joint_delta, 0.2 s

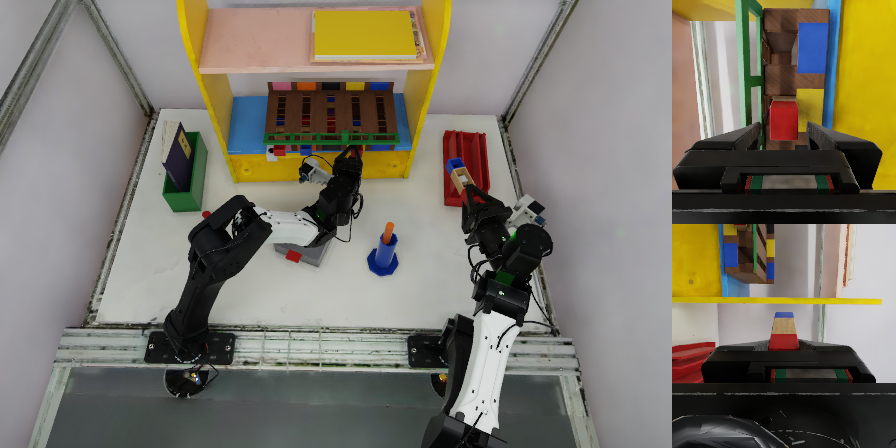R joints -22 28 29 -5 -37 87, 257 -301 294, 97 26 -5, 5 1 100, 24. L joints -50 123 72 51 -40 -92, 438 -68 192, 98 -19 1, 1 -1 -100, 42. Camera -198 -24 969, 49 -1 -87, 1 -100 1

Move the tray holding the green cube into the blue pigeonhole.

R500500500500500500495 L506508512492508507501
